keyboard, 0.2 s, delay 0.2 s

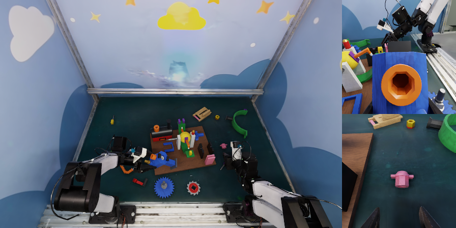R 328 833 412, -14 53 84, 99 2 15, 49. L -66 749 331, 99 11 -2, -2 4 -100, 57. Camera 879, 1 77 64, 100 -2 0

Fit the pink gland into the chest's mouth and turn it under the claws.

R> a1 L> x13
